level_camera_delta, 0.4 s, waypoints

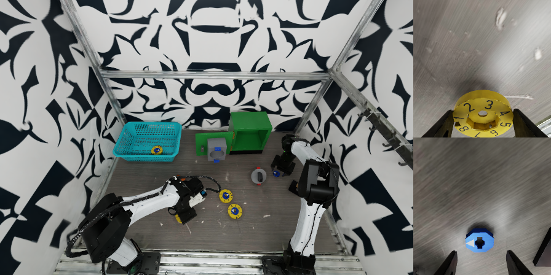R 404 839 471, 0 100 -2, 83 -1 -56, 56. L -90 820 248, 0 100 0, 58 0 -82, 67. Camera 873, 1 76 65, 100 -1 0

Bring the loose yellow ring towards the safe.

R500508506501500500500 L559497541500554500493
